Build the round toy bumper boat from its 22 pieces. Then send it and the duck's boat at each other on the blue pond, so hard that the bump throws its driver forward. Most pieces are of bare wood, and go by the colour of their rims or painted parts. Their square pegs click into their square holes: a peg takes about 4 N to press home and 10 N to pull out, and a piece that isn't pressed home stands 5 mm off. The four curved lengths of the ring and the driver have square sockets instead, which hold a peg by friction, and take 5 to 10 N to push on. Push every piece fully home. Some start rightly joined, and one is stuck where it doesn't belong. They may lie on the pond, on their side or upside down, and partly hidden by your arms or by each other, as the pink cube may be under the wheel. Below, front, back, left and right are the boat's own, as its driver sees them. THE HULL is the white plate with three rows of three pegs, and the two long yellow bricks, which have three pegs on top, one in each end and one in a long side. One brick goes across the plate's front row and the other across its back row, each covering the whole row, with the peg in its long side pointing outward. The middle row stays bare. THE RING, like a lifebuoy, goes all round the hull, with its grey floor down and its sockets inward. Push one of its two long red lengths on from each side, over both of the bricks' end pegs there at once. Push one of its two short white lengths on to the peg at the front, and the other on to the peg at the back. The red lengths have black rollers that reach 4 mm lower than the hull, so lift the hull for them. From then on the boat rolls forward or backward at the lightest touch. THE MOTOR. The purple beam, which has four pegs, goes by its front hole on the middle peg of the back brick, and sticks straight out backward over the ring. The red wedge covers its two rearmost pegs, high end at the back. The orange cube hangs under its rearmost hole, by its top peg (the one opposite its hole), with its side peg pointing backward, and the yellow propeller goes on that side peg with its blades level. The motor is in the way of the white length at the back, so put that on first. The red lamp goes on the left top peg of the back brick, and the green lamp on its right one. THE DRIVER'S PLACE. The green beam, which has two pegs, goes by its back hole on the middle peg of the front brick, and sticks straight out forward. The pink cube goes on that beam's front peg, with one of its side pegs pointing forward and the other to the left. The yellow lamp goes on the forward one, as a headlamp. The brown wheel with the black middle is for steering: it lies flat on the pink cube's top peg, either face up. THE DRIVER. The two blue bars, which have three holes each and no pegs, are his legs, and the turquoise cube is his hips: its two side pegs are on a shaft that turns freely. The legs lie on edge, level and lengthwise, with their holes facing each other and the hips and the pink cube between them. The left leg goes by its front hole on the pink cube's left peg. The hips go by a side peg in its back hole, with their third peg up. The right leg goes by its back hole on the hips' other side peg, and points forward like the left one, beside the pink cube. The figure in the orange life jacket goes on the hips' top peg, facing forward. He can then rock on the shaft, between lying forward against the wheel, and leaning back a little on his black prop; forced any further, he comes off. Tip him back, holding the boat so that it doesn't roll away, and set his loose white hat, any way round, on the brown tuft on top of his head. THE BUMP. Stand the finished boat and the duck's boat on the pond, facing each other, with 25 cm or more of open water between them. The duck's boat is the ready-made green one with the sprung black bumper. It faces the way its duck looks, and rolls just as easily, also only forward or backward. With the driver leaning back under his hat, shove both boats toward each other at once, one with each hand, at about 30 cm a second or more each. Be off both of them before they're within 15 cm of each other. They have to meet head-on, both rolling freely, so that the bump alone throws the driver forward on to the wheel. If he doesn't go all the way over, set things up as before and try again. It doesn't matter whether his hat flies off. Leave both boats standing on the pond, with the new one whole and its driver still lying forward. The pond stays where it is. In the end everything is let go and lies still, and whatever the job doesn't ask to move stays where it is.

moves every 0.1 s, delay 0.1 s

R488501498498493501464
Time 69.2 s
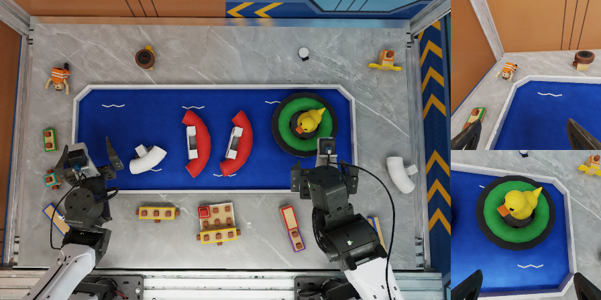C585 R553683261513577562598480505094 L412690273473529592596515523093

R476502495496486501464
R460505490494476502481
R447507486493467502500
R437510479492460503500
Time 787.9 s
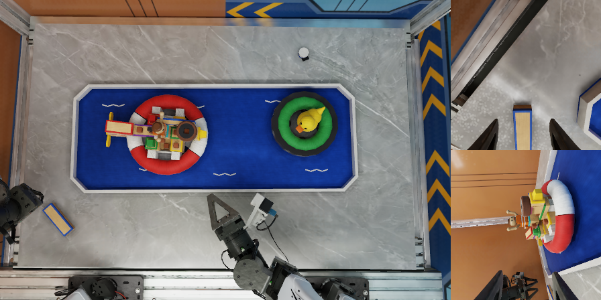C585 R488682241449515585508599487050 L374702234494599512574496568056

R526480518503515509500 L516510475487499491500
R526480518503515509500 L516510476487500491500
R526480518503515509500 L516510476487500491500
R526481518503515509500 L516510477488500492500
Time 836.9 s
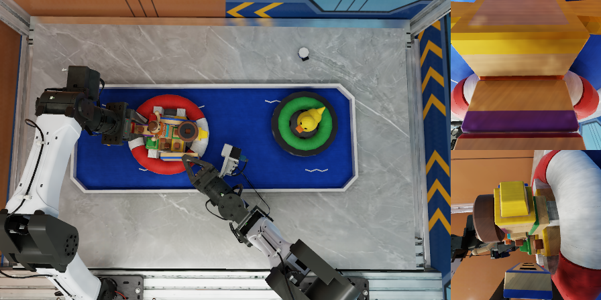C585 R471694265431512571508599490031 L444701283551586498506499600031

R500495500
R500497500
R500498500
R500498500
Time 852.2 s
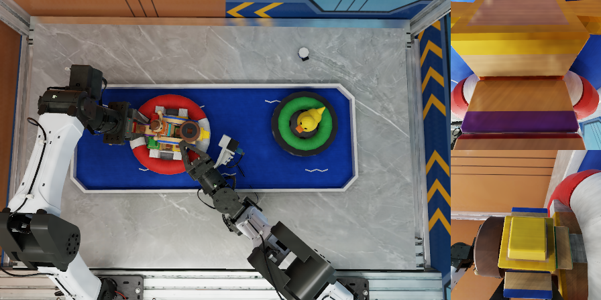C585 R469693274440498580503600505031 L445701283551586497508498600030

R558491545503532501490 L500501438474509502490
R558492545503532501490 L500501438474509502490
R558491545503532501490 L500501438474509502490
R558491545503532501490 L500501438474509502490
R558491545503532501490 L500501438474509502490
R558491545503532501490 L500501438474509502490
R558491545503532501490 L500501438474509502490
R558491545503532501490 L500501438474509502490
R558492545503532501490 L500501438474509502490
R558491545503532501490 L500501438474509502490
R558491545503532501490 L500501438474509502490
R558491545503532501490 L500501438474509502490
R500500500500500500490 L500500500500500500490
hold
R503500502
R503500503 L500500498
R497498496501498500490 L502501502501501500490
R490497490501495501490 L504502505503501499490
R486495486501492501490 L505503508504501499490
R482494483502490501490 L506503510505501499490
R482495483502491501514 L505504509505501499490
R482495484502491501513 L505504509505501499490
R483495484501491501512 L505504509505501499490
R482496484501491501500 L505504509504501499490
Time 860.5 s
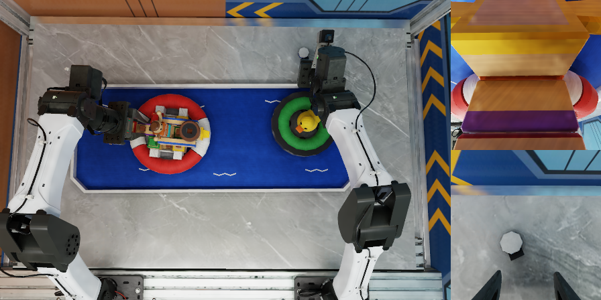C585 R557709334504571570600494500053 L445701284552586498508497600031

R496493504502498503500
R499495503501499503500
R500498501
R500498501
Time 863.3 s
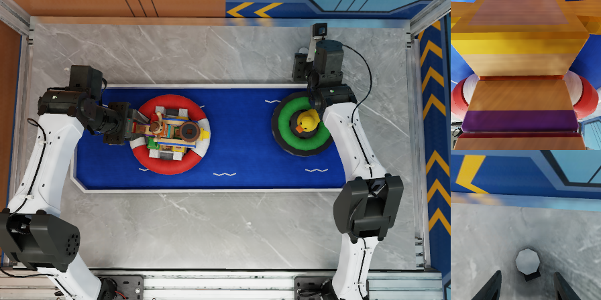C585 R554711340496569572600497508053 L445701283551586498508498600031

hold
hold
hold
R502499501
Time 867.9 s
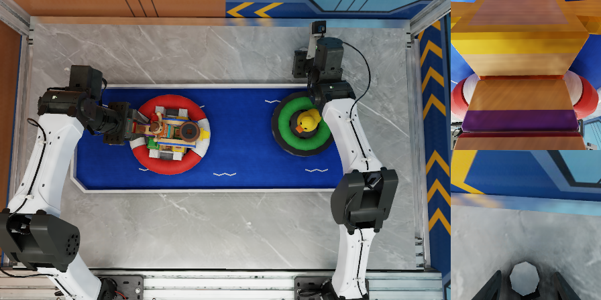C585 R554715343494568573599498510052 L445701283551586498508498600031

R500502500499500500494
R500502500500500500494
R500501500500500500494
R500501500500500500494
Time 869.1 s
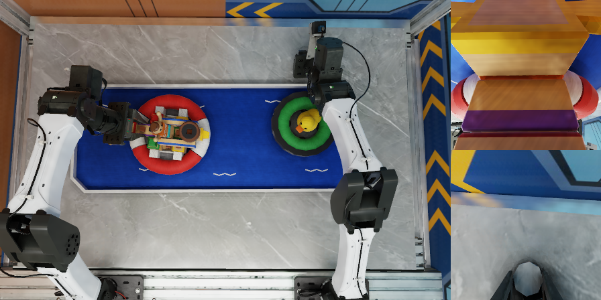C585 R554715343494569572599498510030 L445701283551586498508498600031

R500501500500500500495
R500501500500500500507
hold
hold
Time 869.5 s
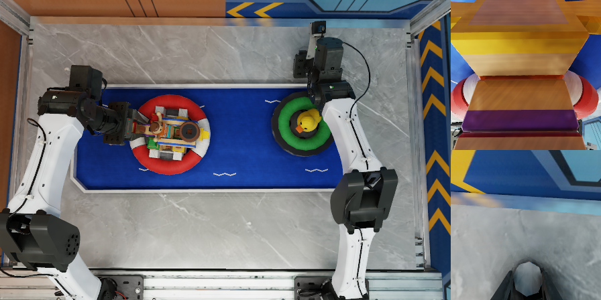C585 R554715343494569572599498510029 L445701283551586498508498600031

hold
R495487499500499500500
R490473499501497500500
R477460497501494500500
R463448495502490500500
R443440490503485500500
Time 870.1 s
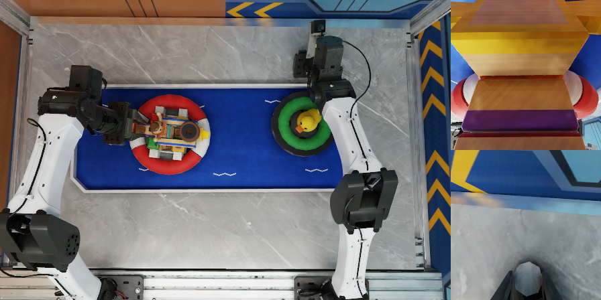C585 R553713343493570571599498512029 L445701283551586498508498600031

R430436485503481501500
R424432479504479501500
R425429476505479501500
R429431472506479501500
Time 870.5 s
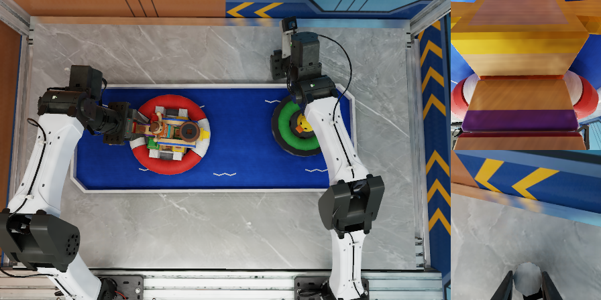C585 R528703338479571568595498532029 L445701283551586498508498600031

R431433469506479501500
R433436465505479502500
R433438462505478502500
R434438458505478502500
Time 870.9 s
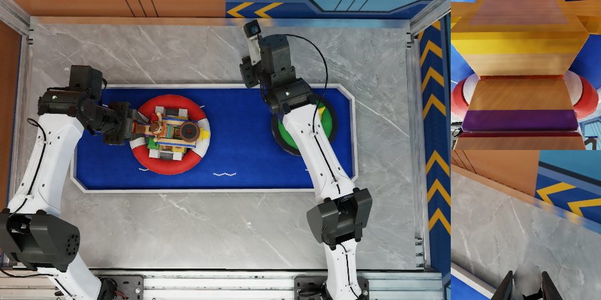C585 R509694331467569564588498548029 L445701283551586498508498600031

R436438455505478502500
R438437451505478502500
R440438448505478503500
R443439444504478503500
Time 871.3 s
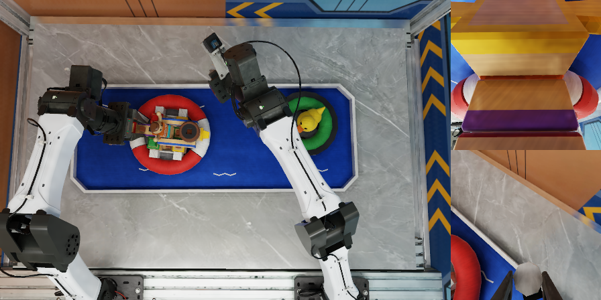C585 R485685316452569555573497568029 L445701283551586498508498600031

R445441441504477503500
R448442438504477503500
R451444435503477502500
R455453433501477501500
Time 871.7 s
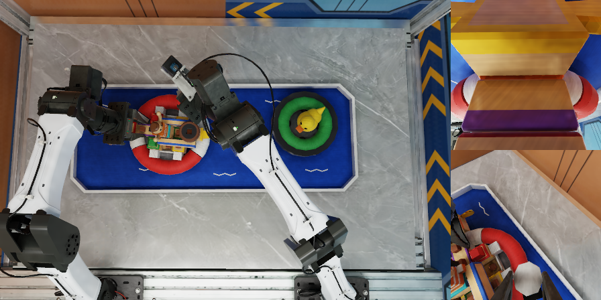C585 R469677302442568545559497581029 L445701283551586498508498600031

R458461433500478500500
R471482444497482498500
R484497455495486497500
R495496473498492499500
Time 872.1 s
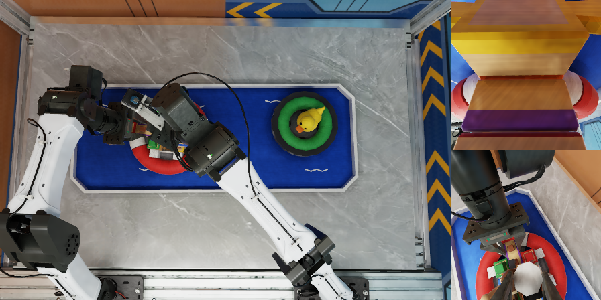C585 R453671282434569530539497592029 L445701283551586498508498600031

R501491486500496501500
R506484495502499502500
R508485498501500501500
R508485498
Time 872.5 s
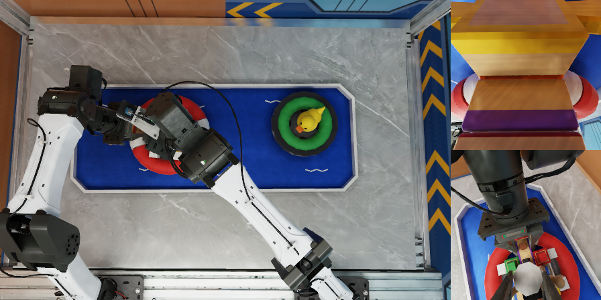C585 R452673281434570528537498593029 L445701283551586498508498600031

R508485498
R507485498
R508485498
R507485498
R507485498
R507485498
R508485498
R507485498
R507485498
R507485498
R507485498
R507485498
R507485498
R506486498
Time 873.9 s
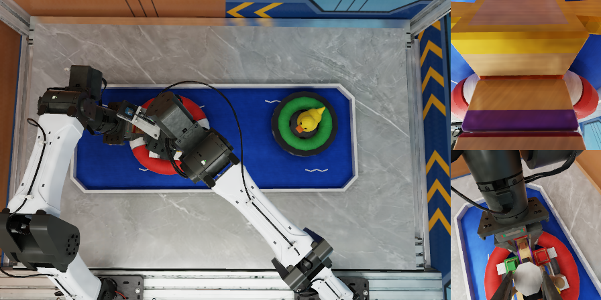C585 R454673281435571527537498593029 L445701283551586498508498600031

R503486498
R500486497502500503500
R499486496502499503500
R498486497502499503500
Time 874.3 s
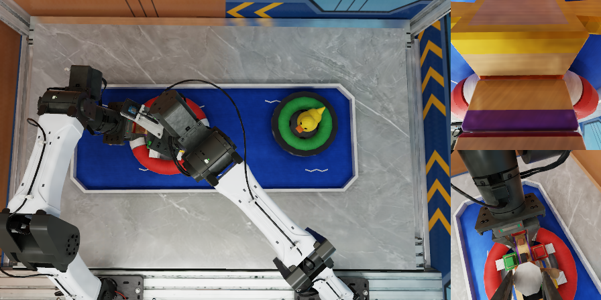C585 R455673281436571527538498593029 L445701283551586498508498600031

R497487499502499503500
R496489499502499503500
R497489499502499503500
R497489499502499503500
R497489499502499503500
R496489499502499503500
R496492498503499502500
R495495498504499502500
R495498498504499501500
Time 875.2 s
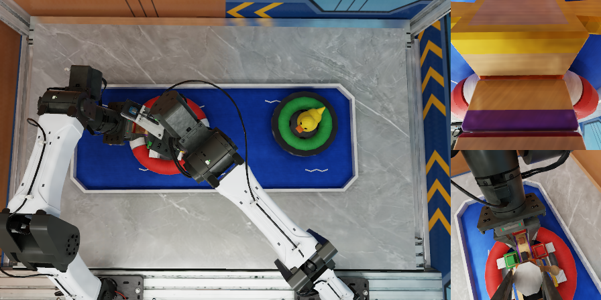C585 R455673280436571527537498593029 L445701283551586498508498600031

R495500499504500501500
R496501500505500501500
R497501501504500501500
R498502501504501500500
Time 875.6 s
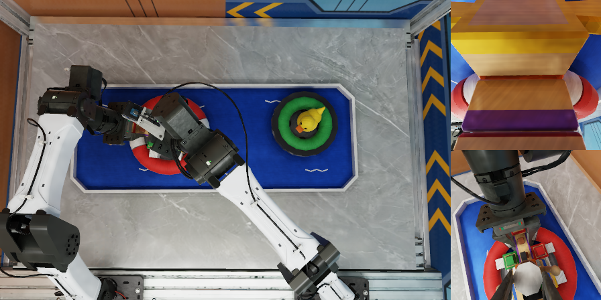C585 R456674280435570529537497593029 L445701283551586498508498600031

R497503501504501500500
R498505501
R500505502501501499500
R499505501
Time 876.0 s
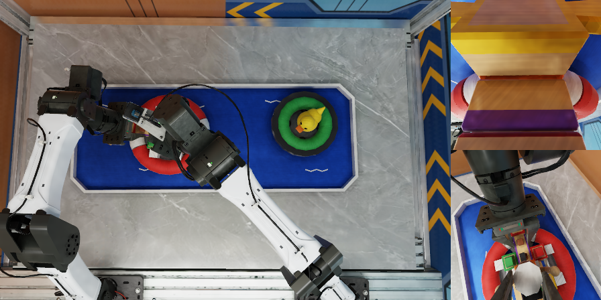C585 R455674281434569530537496593029 L445701283551586498508498600031

R499505501
R498505500
R498506500
R498505500
R498506500
R499506500
R499505500
R499506500
R498506500
R498505500
R498505500
R498505500
R498505500
R498506500
R499505501
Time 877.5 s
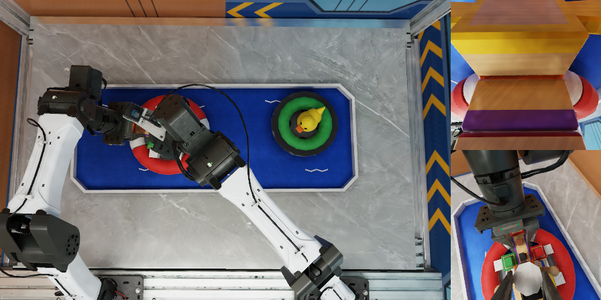C585 R455673281434569530537495593029 L445701283551586498508498600031

R499505501
R499506500
R499506501
R498506501
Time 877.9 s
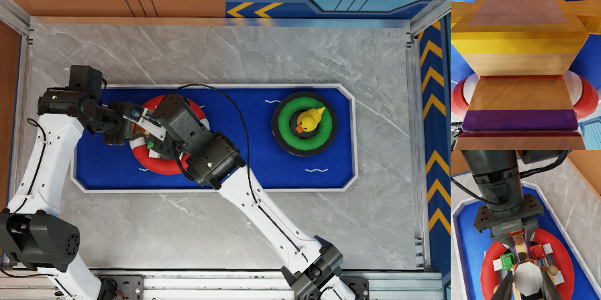C585 R456673281435569531538495592029 L445701283551586498508498600031

R498506501
R498506500
R498506500
R498506500
R498506500
R497508500
R496510499
R496510500
R496511500
R498509500
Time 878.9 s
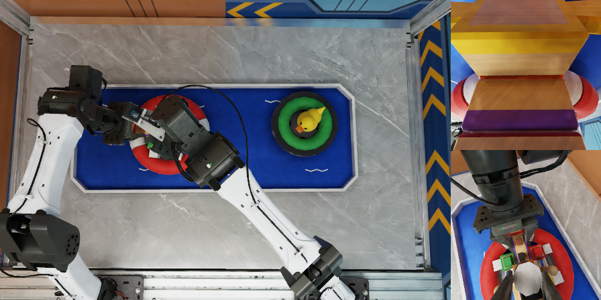C585 R455673281435569531538494592029 L445701283551586498508498600031

R499507501
R499507501
R499507501
R499507501
R499507501
R499507501
R499507501
R499507500
R499507500
R499507500
R499507500
R499507500
R499506500
R499506500
R500506500
R500506500
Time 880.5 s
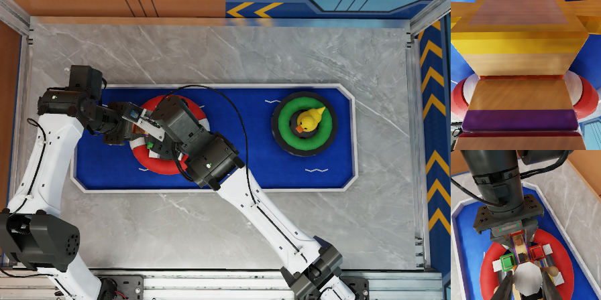C585 R455673281435569531538494592029 L445701283551586498508498600031

R499506500
R500506500
R500506500
R500506500
R499506500
R500506500
R500506500
R500506500
R500506500
R500506500
R500505500
R500504500
R500503500
R500502500500500500500
R500501500
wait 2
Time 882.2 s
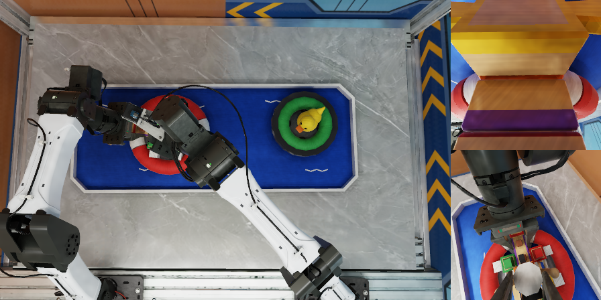C585 R455674281434569531538494592029 L445701283551586498508498600031

hold
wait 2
R501501500500500499514
R501501500500500499510
R500500500500500500505
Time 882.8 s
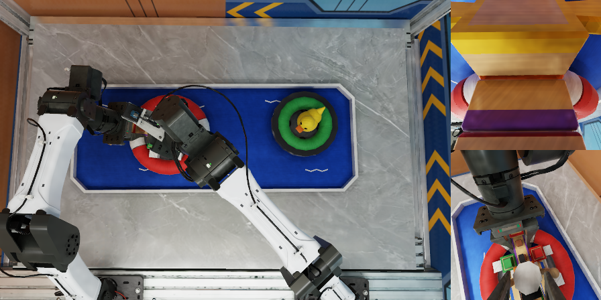C585 R455674281435569531538494592041 L445701283551586498508498600031

hold
hold
R500497500
R500497500
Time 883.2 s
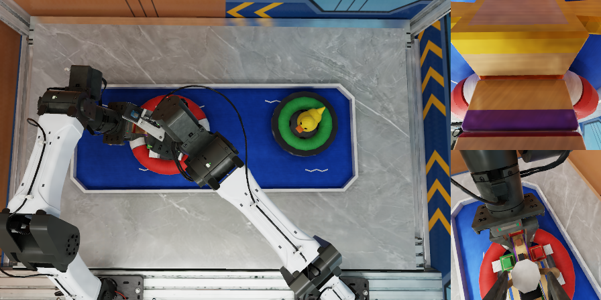C585 R455674281435569531538494592040 L445701283551586498508498600031

R500492500
R500487499
R499480499
R499475499
R500473499
R502476497
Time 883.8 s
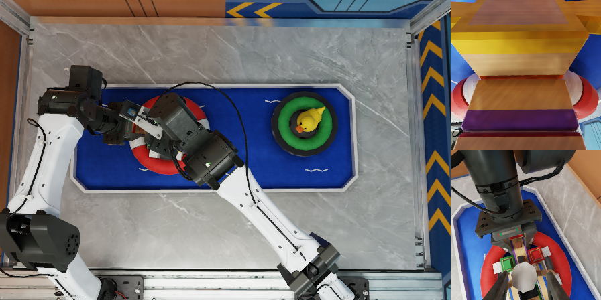C585 R454670282434568532538494592040 L445701283551586498508498600031

R503482496
R504488495
R504494495
R503496496
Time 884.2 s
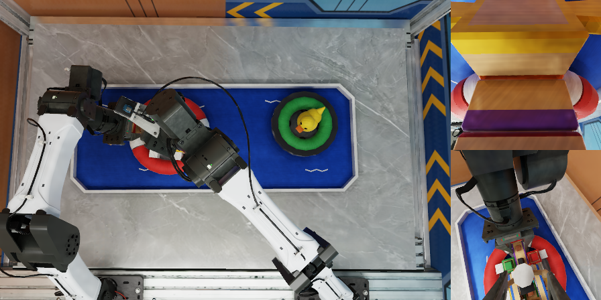C585 R454665282434568532538494592040 L445701283551586498508498600031

R502496497
R502495497
R501494498
R501493498
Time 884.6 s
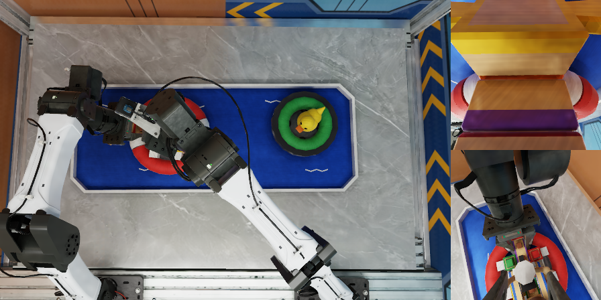C585 R455666281435569531538494592040 L445701283551586498508498600031

R501493498
R501493498
R501493498
R501493498
R501493498
R501493498
R501493498
R501493499
R500492499
R500492499
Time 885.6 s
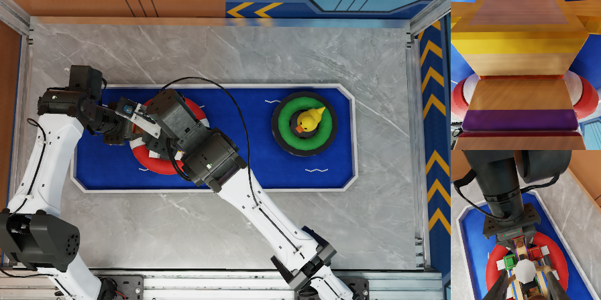C585 R455666281435570530538495592040 L445701283551586498508498600031

R500492499
R500493499
R500493500
R500493499
R500493500
R500493500
R500493500
R500493500
R499493500
R507492503497506503526
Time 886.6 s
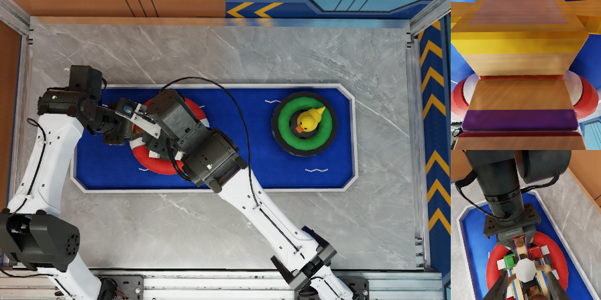C585 R455665281435570531538495592040 L445701283551586498508498600031

R515491507493511505526
R525494508486520507514
R534488508482528510500
R543481507478536511500
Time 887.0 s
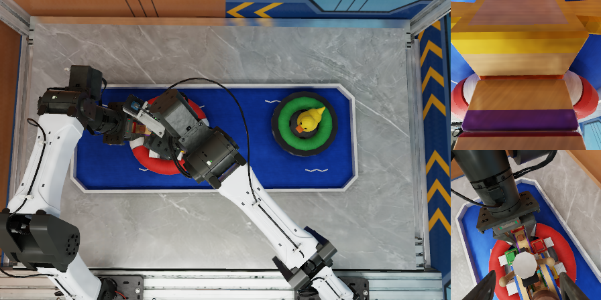C585 R459672281439574528547505588065 L445701283551586498508498600031

R546478504475540512500
R545484501473543512500
R546497497469544510500
R545507494468544506500
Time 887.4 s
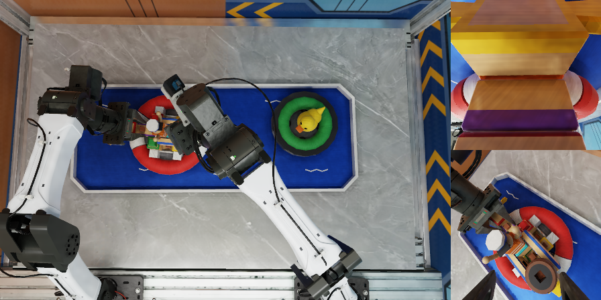C585 R472671282445578531575528560065 L445701283551586498508498600031

R544512492468543504500
R540515490470539501500
R537518488472535499500
R528510491479528499500
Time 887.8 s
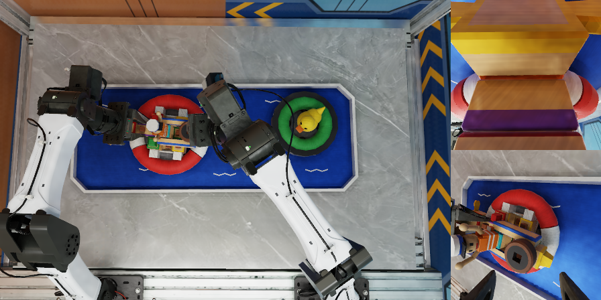C585 R484678281456587524590542511065 L445701283551586498508498600031

R522506492484522499500
R512501493490514500500
R504497494495507501500
R502495496498503501500
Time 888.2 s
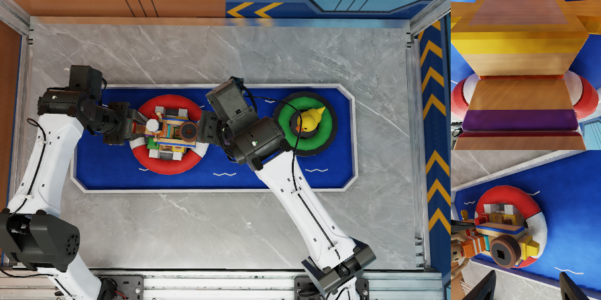C585 R488680280460589520590542491065 L445701283551586498508498600031

R502495497
R502495498
R502495498
R502495498
R502495498
R503495498
R502495498
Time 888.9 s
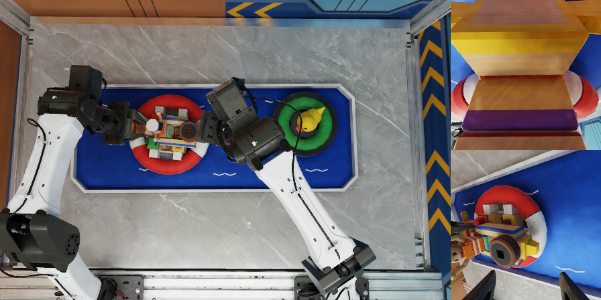C585 R488680279460590520590542490065 L445701283551586498508498600031

R502495499
R501495499
R501495499
R501495499
R501495499
R501495499
R501495499
R501495499
R501495499
R501495499
R501495499
R501495499
R501496500
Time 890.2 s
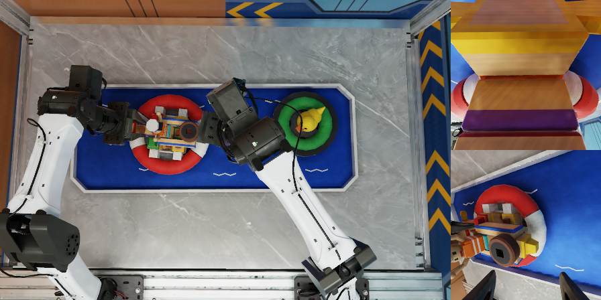C585 R489679279460590520590542489065 L445701283551586498508498600031

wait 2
R500502500
R500502501
R512495505501505498500 L491499498499499500490
R525488510502510497500 L481499495
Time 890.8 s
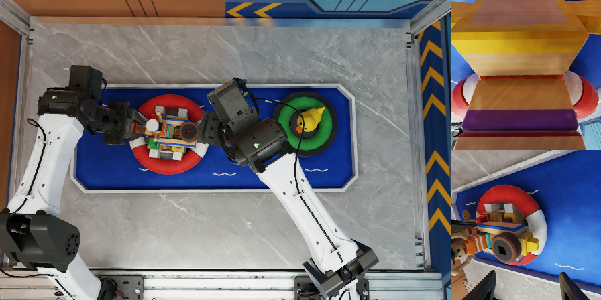C585 R489678279460590520590542489065 L445701283551586498508498600031

R543483515502517494500 L473499493499498500490
R558480519503522492500 L467499491499497500490
R571487518501526488500 L466499489498497501490
R578495515499529485500 L467499489498498501490
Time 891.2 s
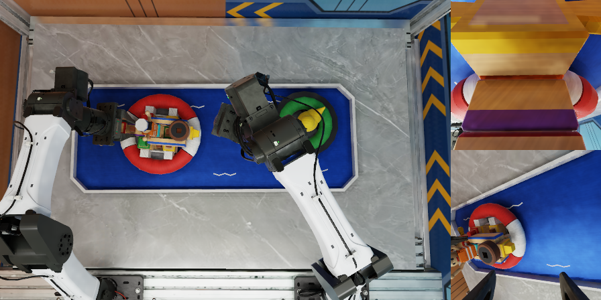C585 R504673284470591529589538473065 L436701283552586500504497600031

R582504511497531482500 L469500488498498501490
R584511507495531481500 L469500488
R583523502493530479500 L468501488498499501490
R583532498490530478500 L468501489498499501490
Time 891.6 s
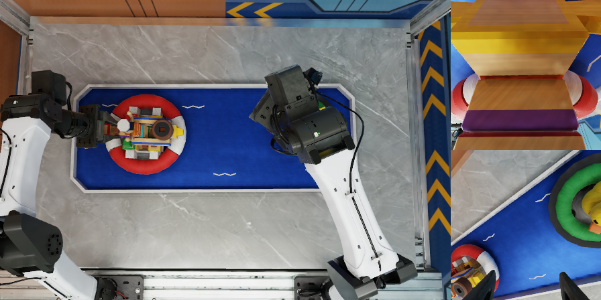C585 R528673288494595532581523446065 L426701282551586503500497600031

R570539498490525480500 L470501489498499500490
R558542499491521483500 L471502489
R538549501492512487500 L477502490497500500490
R525553503492506490500 L481502491497501500490
